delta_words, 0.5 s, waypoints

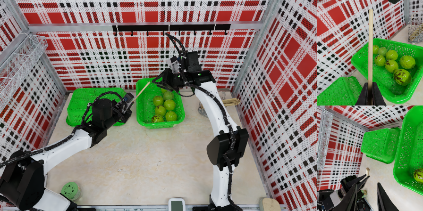R -12 554 591, -81 46 37, 56 80 22, 30. L -135 641 548, 50 26 83, 73 39 -56, 6. Camera 903, -1 77 64, 100 1 0

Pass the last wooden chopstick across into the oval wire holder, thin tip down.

R left 31 down 12 away 9 tipaway 0 L right 1 up 2 away 1 tipaway 1 close 6
